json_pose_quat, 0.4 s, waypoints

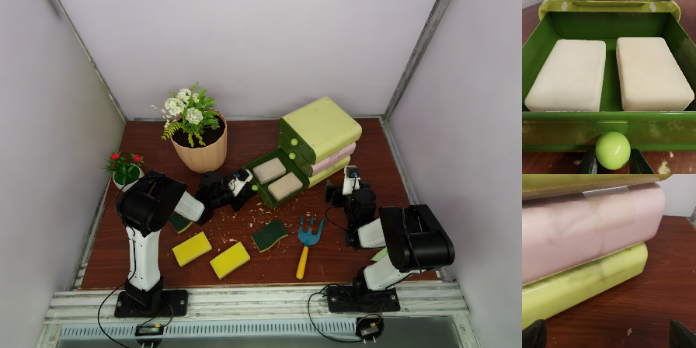R 356 -296 93, 94 0 -34, 1 -100 4, 89. L 365 17 39, 47 -78 -41, -85 -52 1, 23. Camera -157 -12 920, 56 -1 -83, -2 -100 -1
{"right": {"position": [0.356, -0.296, 0.093], "rotation": [0.013, 0.817, 0.016, 0.576], "gripper": 0.089}, "left": {"position": [0.365, 0.017, 0.039], "rotation": [0.271, 0.733, -0.408, 0.471], "gripper": 0.023}}

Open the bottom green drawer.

{"left": {"position": [0.360, 0.025, 0.055], "rotation": [0.258, 0.750, -0.416, 0.444], "gripper": 0.065}}
